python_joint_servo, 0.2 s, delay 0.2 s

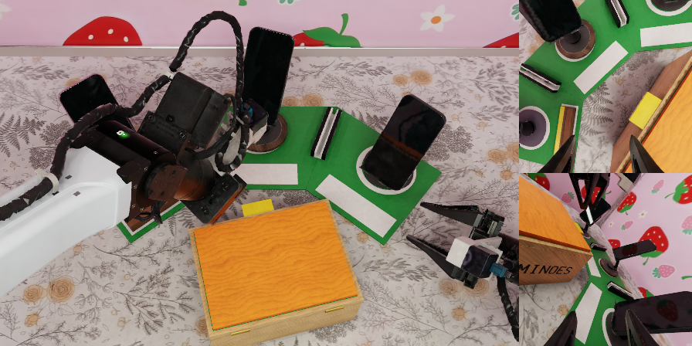R joints -13 115 25 77 -75 -54, 333 -217 100, 47 88 -6, 69 -33 65, 48. L joints -33 103 80 -36 -1 14, 377 64 139, 43 -26 -86, -69 -71 -14, 51. Camera 6 7 759, 53 0 -85, 0 -100 0
right.servo_j([-0.224, 2.005, 0.432, 1.336, -1.303, -0.935])
right.gripper.move(0.048)
left.servo_j([-0.585, 1.805, 1.392, -0.634, -0.023, 0.244])
left.gripper.move(0.051)

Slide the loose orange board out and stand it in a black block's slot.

right.servo_j([-0.176, 1.999, 0.390, 1.388, -1.352, -1.341])
left.servo_j([-0.619, 1.744, 1.441, -0.976, 0.059, 0.510])
left.gripper.move(0.050)
